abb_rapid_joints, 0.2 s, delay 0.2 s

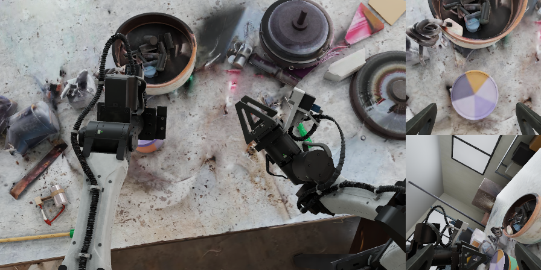R joints 31 101 34 80 7 62, 403 -95 241, 89 39 22, 36 -33 -87, 94. L joints -22 118 109 -53 0 0, 471 120 169, 43 -17 -89, -38 -93 0, 93. Camera 155 72 1041, 26 -8 -96, -31 -95 0
T_ROB_R: MoveAbsJ [30.8,101.3,34.0,80.1,6.8,61.6], vmax, fine, tool0;
T_ROB_R: g_MoveTo 93.6;
T_ROB_L: MoveAbsJ [-21.9,118.2,109.2,-53.5,0.0,0.0], vmax, fine, tool0;
T_ROB_L: g_MoveTo 93.4;

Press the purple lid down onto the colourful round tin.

T_ROB_R: g_MoveTo 93.7;
T_ROB_L: MoveAbsJ [-22.0,130.8,128.1,-72.9,-0.2,-0.1], vmax, fine, tool0;
T_ROB_L: g_MoveTo 51.7;
